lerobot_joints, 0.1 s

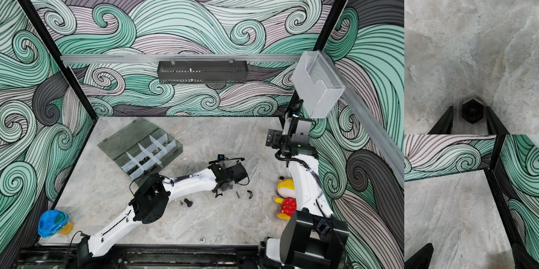R joints -14 78 66 -27 -3 -2, 400 -400 245, 76 -15 -64, -20 -98 0, 92. L joints -62 151 129 -53 -28 -58, 330 -153 18, 52 0 -85, -2 -100 -1, 38. Camera -109 -85 866, 64 1 -76, 1 -100 -1
{"right_j1.pos": -14.4, "right_j2.pos": 78.3, "right_j3.pos": 65.8, "right_j4.pos": -26.7, "right_j5.pos": -2.5, "right_j6.pos": -1.8, "right_grip.pos": 100, "left_j1.pos": -61.9, "left_j2.pos": 150.9, "left_j3.pos": 129.0, "left_j4.pos": -52.9, "left_j5.pos": -28.2, "left_j6.pos": -57.5, "left_grip.pos": 42}

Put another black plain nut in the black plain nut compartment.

{"right_j1.pos": -14.4, "right_j2.pos": 78.3, "right_j3.pos": 65.8, "right_j4.pos": -26.7, "right_j5.pos": -2.5, "right_j6.pos": -1.8, "right_grip.pos": 100, "left_j1.pos": -61.9, "left_j2.pos": 151.1, "left_j3.pos": 129.0, "left_j4.pos": -52.2, "left_j5.pos": -27.7, "left_j6.pos": -56.5, "left_grip.pos": 42}
